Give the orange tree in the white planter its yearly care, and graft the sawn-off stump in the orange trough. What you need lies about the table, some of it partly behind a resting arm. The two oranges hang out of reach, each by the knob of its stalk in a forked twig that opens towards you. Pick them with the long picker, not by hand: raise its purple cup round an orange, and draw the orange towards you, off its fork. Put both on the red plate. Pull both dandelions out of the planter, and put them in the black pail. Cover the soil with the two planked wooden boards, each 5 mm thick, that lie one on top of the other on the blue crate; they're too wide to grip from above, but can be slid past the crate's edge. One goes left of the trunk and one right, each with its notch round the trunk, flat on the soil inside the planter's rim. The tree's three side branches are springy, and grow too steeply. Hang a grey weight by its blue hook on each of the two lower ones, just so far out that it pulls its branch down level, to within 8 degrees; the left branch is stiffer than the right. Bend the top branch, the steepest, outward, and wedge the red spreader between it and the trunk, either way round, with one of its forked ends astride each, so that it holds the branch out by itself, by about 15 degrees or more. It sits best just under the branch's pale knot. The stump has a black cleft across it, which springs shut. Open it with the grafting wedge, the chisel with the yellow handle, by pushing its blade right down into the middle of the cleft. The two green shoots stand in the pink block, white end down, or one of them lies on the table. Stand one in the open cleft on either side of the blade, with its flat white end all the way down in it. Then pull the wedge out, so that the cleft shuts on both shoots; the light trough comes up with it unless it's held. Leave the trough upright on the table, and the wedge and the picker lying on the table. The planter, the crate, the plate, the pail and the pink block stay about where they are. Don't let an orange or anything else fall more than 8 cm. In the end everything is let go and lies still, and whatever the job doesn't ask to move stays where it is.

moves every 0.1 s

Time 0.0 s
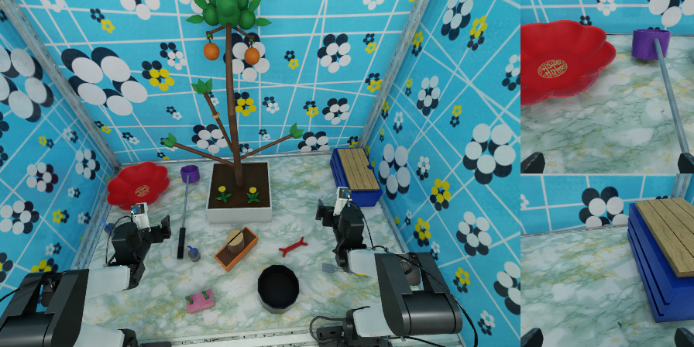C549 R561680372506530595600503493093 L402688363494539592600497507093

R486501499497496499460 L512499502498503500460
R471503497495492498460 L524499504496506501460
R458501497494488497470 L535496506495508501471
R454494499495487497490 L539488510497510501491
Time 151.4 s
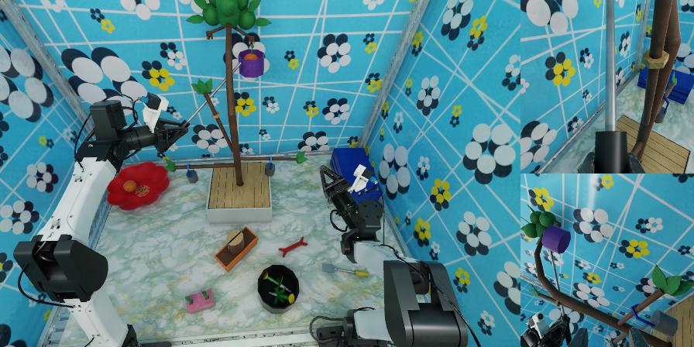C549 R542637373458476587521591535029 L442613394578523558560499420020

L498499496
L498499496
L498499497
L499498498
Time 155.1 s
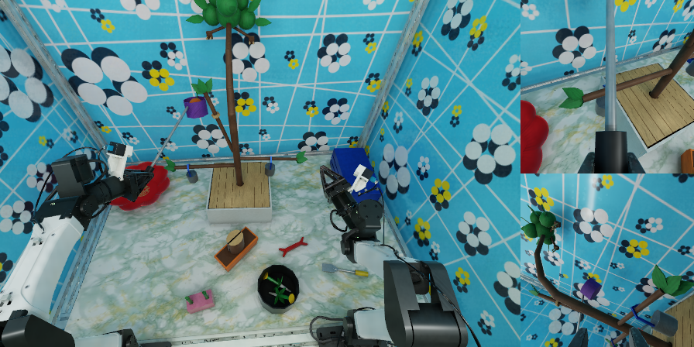C549 R542637373458476587521591535029 L415635368546544577589482457020

L472528477489486499490
L468529476488485499490
L466532476487482497490
L467536476486481496490
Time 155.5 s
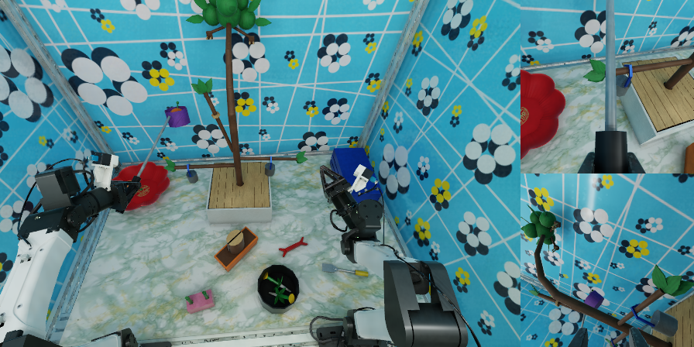C549 R542637373458476587521591535029 L406639361536549580593479471020

L475535481487484496490
L479539482486484494490
L482541483486483492490
L486543483486483491490
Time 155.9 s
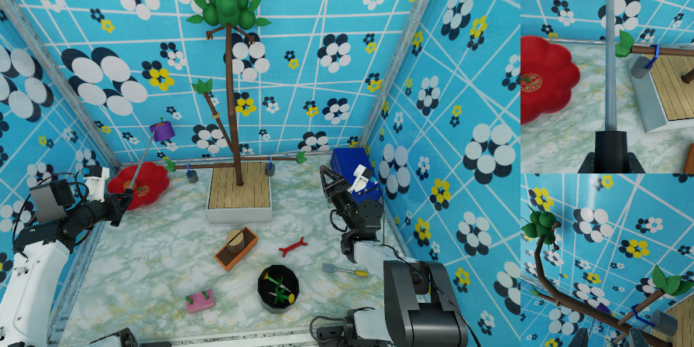C549 R542637373458476587521591535029 L400647355527556579595471488020

L488541485487484491490
L489541488488484488490
L488543488488482485490
L488542491489483482490
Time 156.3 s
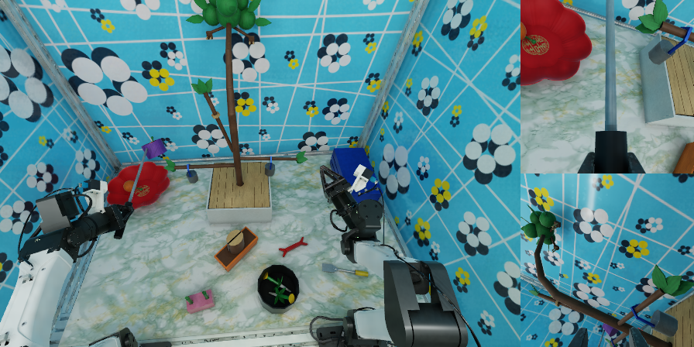C549 R542637373458476587521591535029 L398656350523562575591459505020

L490537494491485480490
L491529499495488477490
L494524502498491474490
L497522504498493472490
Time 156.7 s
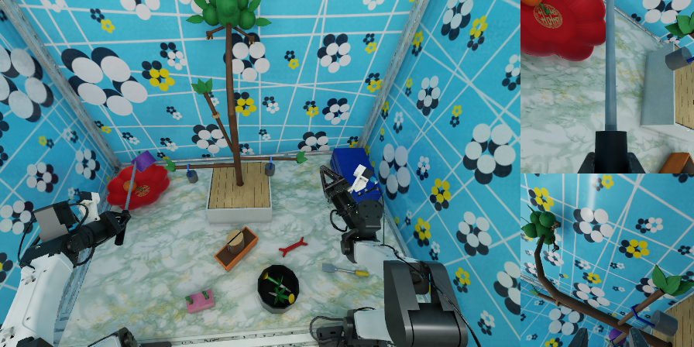C549 R542637373458476587521591535029 L394662348525561575579442521020

L499522505498495471490
L500520505498495471490
L500519504497496470490
L501517503496495470490
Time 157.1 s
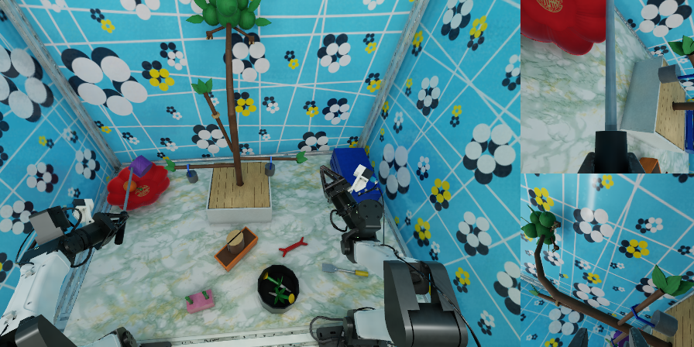C549 R542637373458476587521591535029 L391665350533555576560425528020

L502514503496496469490
L503511503495496469490
L504509503495496469490
L503505504494495469490
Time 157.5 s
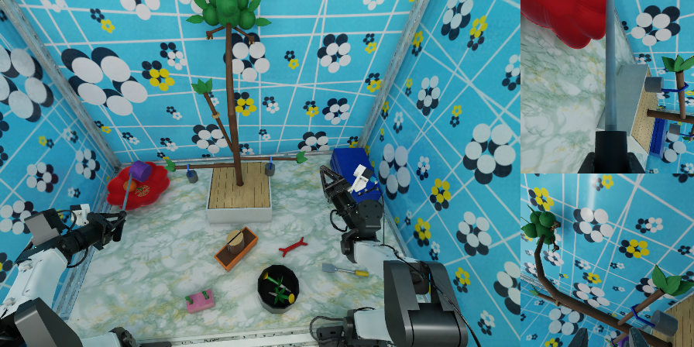C549 R542637373458476587521591535029 L389665351541548577536414535020

L503501506494495469490
L501497508495494469490
L499494510495494469490
L498490511496493470490
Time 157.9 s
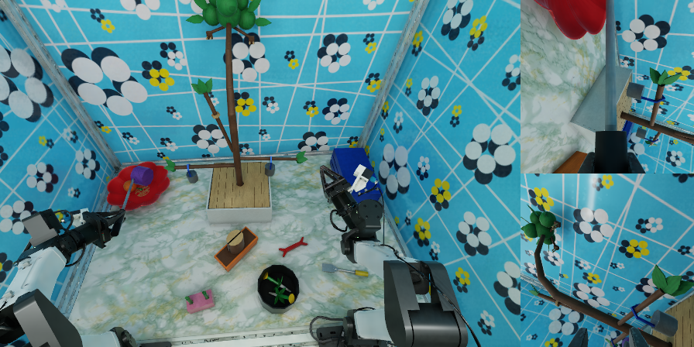C549 R542637373458476587521591535029 L389663353546541579509410542020

L497488512497492470490
L498488512497492472490
L499490512497493473490
L501496509496495477490
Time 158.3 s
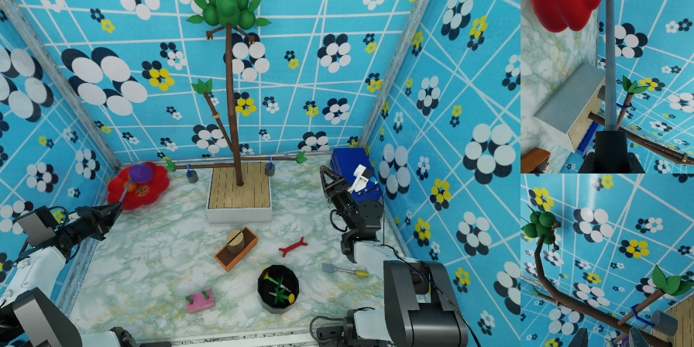C549 R542637373458476587521591535029 L387657357546531583484411542020

L503502506495497480490
L505510503494498484490
L506514501494499487490
L506517500495500490490
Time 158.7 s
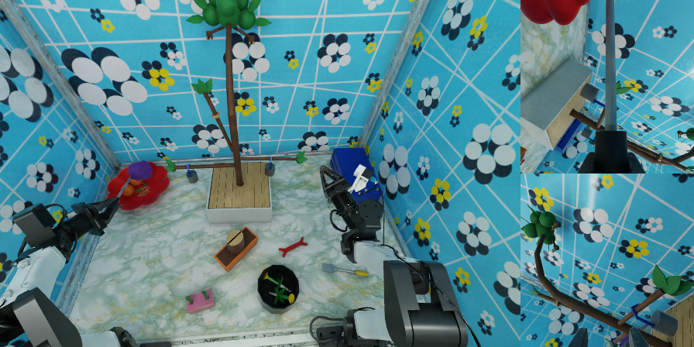C549 R542637373458476587521591535029 L386653358546526585473413541020

L505519499495501492490
L506521498494501493490
L506521498494501494490
L505517497494501495490
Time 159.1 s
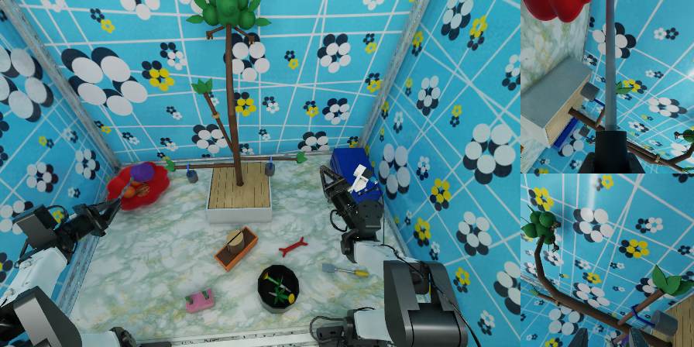C549 R542637373458476587521591535029 L386655358546527584470415543020

L505509496494502496490
L504494496496502499490
L503483497498502500490
L501474499501502503490
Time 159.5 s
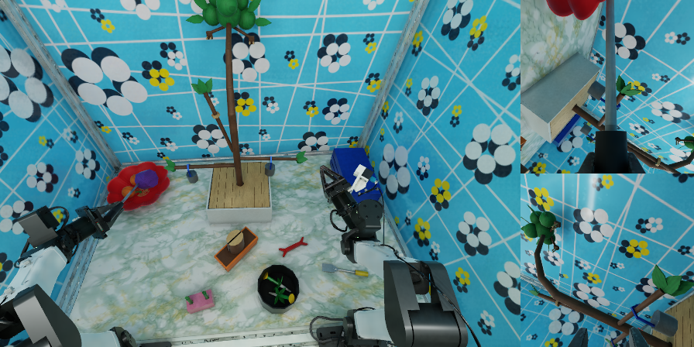C549 R542637373458476587521591535029 L387657357548530583467419548020

L500469500503502505490
L501473499504502505490
L501477498503502504490
L502483498503501503490
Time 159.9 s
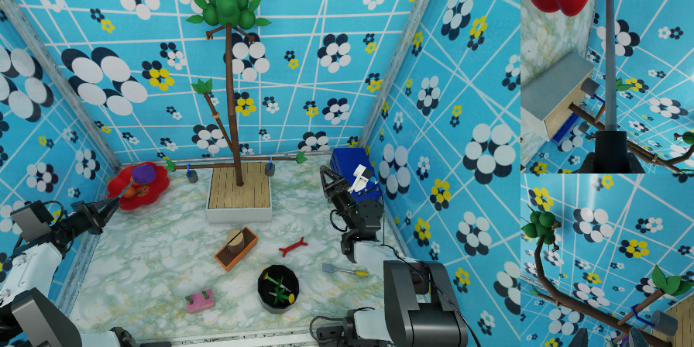C549 R542637373458476587521591535029 L387652358548529583470417547020

L502486498502501503490
L502487498502501503490
L501487498502501503490
L501486499503501503490
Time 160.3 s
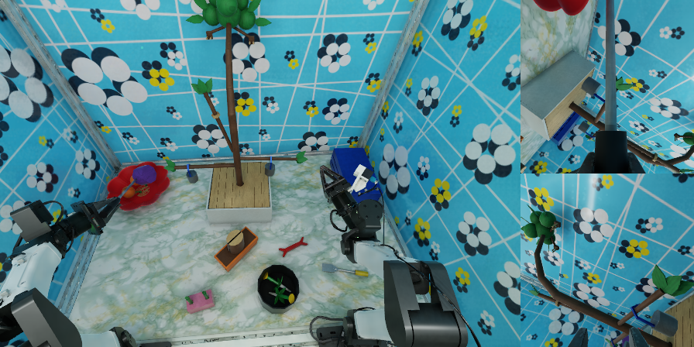C549 R542637373458476587521591535029 L387652358548530582469418548020

L501486499503501503490
L501487499503501503490
L501491499502501502490
L501497500
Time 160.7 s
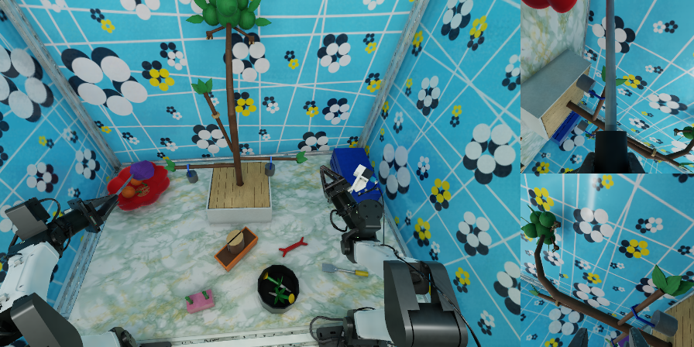C549 R542637373458476587521591535029 L387648357548528583472415545020

hold
L500502500
hold
hold
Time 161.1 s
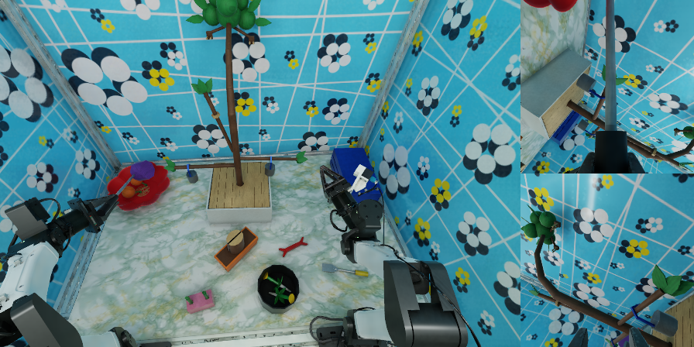C549 R542637373458476587521591535029 L387648357548529583472415546020

hold
L500505502502498507490
L500508504504497514490
L501513505506495522490
L502518504506493527490
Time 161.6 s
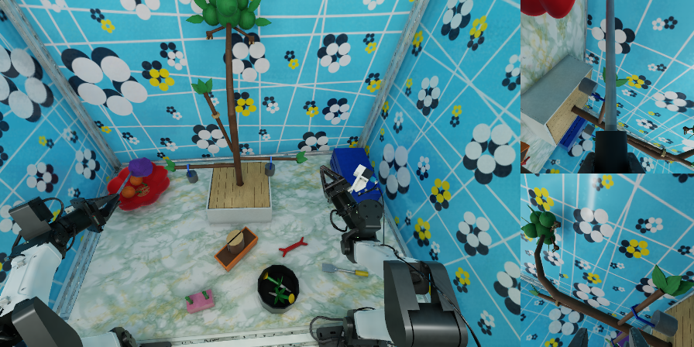C549 R542637373458476587521591535029 L389649358546530584482411542020

L503522503506492529490
L501521503507491531490
L502520504509492532490
L503519504510494533490
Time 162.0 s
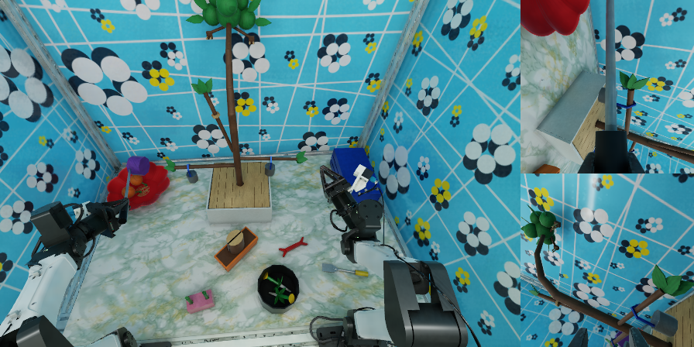C549 R542637373458476587521591535029 L395655357537536586505407536020

L505518505510497532490
L505518506510500532490
L506518507510503531490
L508520507510506530490
